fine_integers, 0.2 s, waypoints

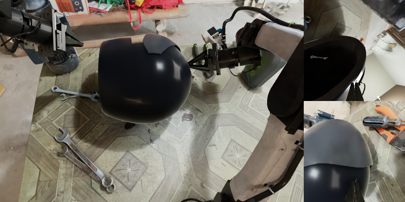R 426 -245 132, 32 81 -49, 14 -55 -82, 0. L 465 93 206, 35 -65 -68, 87 -5 49, 0. Camera 57 -2 552, 50 -18 -85, -18 -98 10
42642,-24480,13196,-21143,334,-4356,0,46517,9318,20594,18325,14286,-1729,0

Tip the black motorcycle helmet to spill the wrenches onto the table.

43548,-22387,11042,-20350,540,-3287,0,48032,7831,19272,17894,15818,-2074,0
